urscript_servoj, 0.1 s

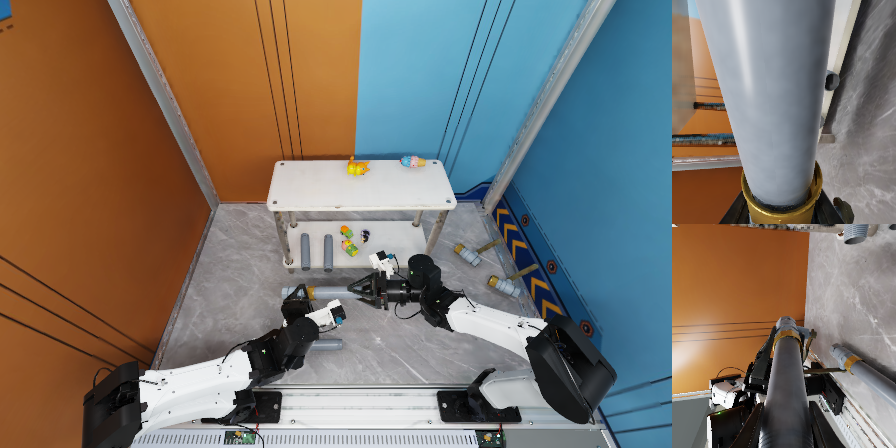R joints 36 79 37 27 -47 76, 230 15 208, 10 98 -19, 2 -19 -98, 33. L joints -63 53 19 9 -57 59, 240 147 179, 97 -6 -23, -24 -15 -96, 40. Camera -124 53 893, 65 1 -76, 0 -100 -1
servoj([0.6241, 1.3804, 0.6372, 0.4734, -0.8257, 1.3197]) # right
rq_move(167) # right
servoj([-1.0952, 0.9262, 0.3380, 0.1544, -0.9952, 1.0285]) # left
rq_move(147) # left

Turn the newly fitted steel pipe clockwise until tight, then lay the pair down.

servoj([0.6304, 1.3958, 0.6439, 0.4608, -0.8567, 2.0197]) # right
rq_move(255) # right
servoj([-1.0876, 0.9214, 0.3292, 0.1697, -0.9992, 1.0377]) # left
rq_move(255) # left
